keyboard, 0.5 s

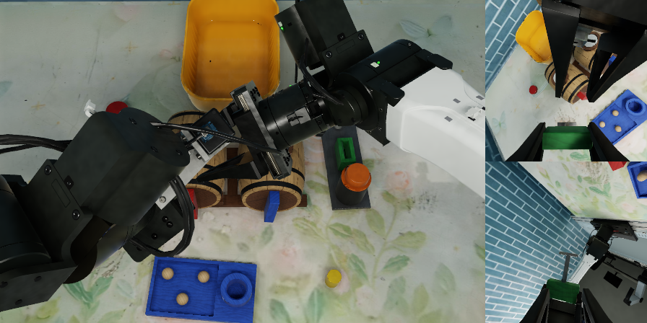R -49 489 258, -88 39 -26, 45 56 -70, 34. L -86 473 230, 21 74 64, 62 40 -67, 43. Camera 730, 0 89 46, 100 0 0

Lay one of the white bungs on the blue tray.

R> d51 r13 w26 i41 q3 l9 L> d4 f55 w74 k7 q39 l16 x43
